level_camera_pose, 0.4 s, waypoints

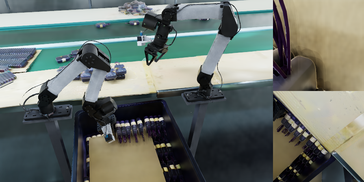R 81 522 951, -27 96 -6, 56 21 80, 74. L -115 872 806, 45 89 8, -88 45 -15, 0. Camera 697, 0 60 80, 100 0 0
R520631488473596494556521580074 L471718451545589508412545485000

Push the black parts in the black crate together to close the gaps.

L477716453547588509413548485000
